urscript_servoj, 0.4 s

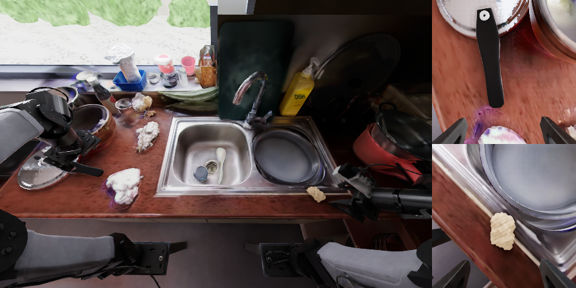R joints -61 89 57 -66 -25 -108, 176 -408 280, 31 33 -89, 72 -70 -1, 78. L joints 28 92 72 -52 -18 -41, 284 466 331, 10 42 -90, 95 -31 -4, 81. Camera 55 -3 760, 55 1 -83, 1 -100 0
servoj([-1.0650, 1.5550, 1.0028, -1.1592, -0.4349, -1.8892]) # right
rq_move(38) # right
servoj([0.4855, 1.6046, 1.2619, -0.9150, -0.3196, -0.7135]) # left
rq_move(32) # left

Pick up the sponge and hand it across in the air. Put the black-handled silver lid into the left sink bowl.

servoj([0.6371, 1.6919, 1.2689, -0.7477, -0.3253, -0.6601]) # left
rq_move(29) # left
